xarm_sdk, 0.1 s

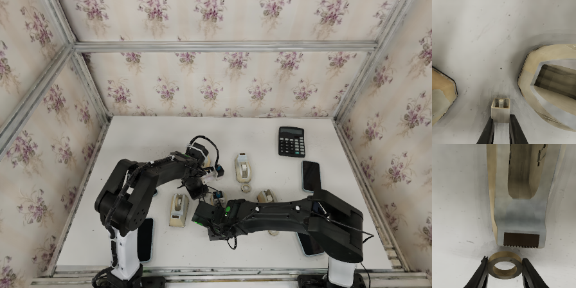R 178 28 35, 30 7 -95, 18 -98 -1, 36. L 321 98 22, 8 -25 -96, -90 -44 3, 17. Camera -135 59 870, 64 -2 -77, -1 -100 1
right.set_servo_cartesian([177.9, 28.2, 35.3, -179.3, -18.1, 10.4])
right.set_gripper_position(333)
left.set_servo_cartesian([321.3, 98.0, 21.7, 178.0, -15.1, -63.6])
left.set_gripper_position(156)

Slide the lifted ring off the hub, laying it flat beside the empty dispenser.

right.set_servo_cartesian([174.7, 21.3, 32.3, -180.7, -17.3, 10.3])
right.set_gripper_position(241)
left.set_servo_cartesian([322.4, 109.6, 15.6, 178.9, -13.3, -63.2])
left.set_gripper_position(28)
